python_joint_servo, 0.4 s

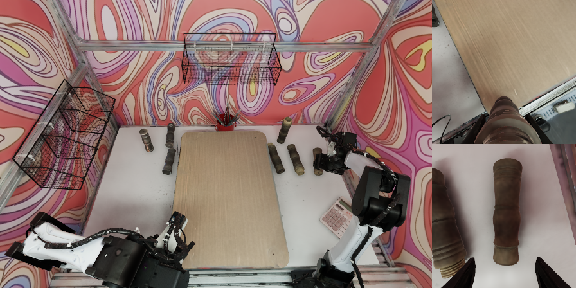R joints -18 110 75 -29 -6 -2, 430 -425 65, 44 -3 -90, -24 -97 -9, 67. L joints -107 52 64 -93 -35 -76, 60 164 235, 51 -28 -82, -47 -88 1, 41. Camera -112 61 894, 63 -2 -78, -2 -100 1
right.servo_j([-0.319, 1.919, 1.302, -0.511, -0.110, -0.034])
right.gripper.move(0.067)
left.servo_j([-1.862, 0.904, 1.109, -1.622, -0.615, -1.320])
left.gripper.move(0.041)

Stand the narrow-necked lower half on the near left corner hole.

right.gripper.move(0.066)
left.servo_j([-1.899, 0.889, 1.028, -1.592, -0.636, -1.395])
left.gripper.move(0.035)
